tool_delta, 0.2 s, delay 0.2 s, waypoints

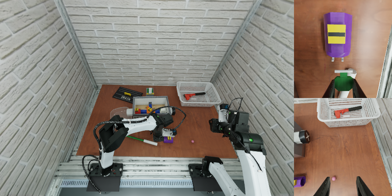R 397 597 337, 8 70 71, 99 -1 -11, 43. L 96 794 320, 17 99 -1, 1 -1 -100, 28. Camera 865, 1 76 65, 100 -2 0

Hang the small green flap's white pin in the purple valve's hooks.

R500501500500500500501 L512495493501505501494
